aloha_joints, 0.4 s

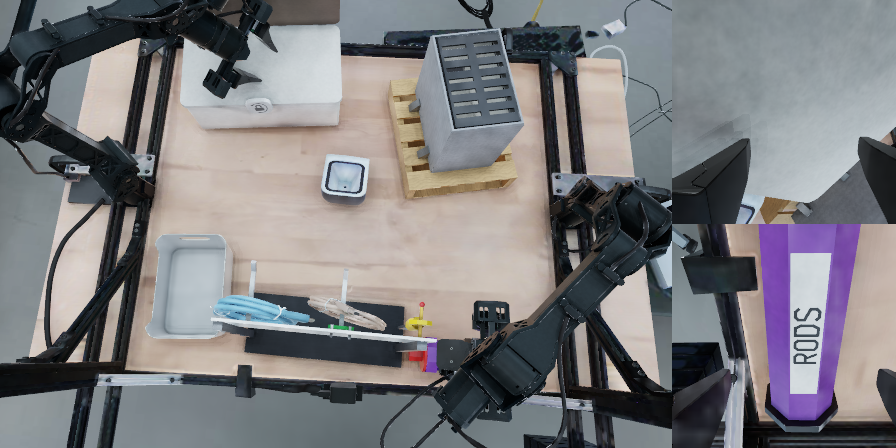R joints 51 118 99 -78 -11 51, -302 -250 98, -2 -22 -97, 100 -3 -1, 77. L joints 46 83 64 -42 16 -99, 216 175 167, 15 -53 -83, 74 -50 45, 58. Camera -307 12 942, 27 2 -96, 5 -100 0
[0.806, 1.444, 1.121, -0.728, 0.276, -1.722, 0.72, 0.887, 2.058, 1.720, -1.358, -0.198, 0.893, 0.96]

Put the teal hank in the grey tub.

[0.685, 1.562, 1.308, -0.928, -0.024, -1.308, 0.85, 0.887, 2.058, 1.720, -1.358, -0.198, 0.893, 0.98]
